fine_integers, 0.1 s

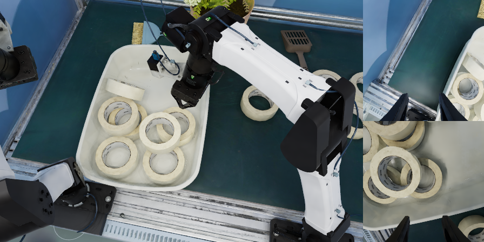R 256 58 169, -1 18 -98, 96 -28 -6, 41. L 189 420 262, 43 23 -87, 49 -87 1, 42. Camera -117 -1 746, 47 9 -88, 19 -98 0
25579,5759,16863,-23942,-17860,-1547,4131,18882,42008,26160,-28362,-7380,-7424,4201

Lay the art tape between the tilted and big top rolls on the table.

25375,8586,16298,-25102,-16957,-1795,4242,18880,41997,26150,-28374,-7381,-7436,4192
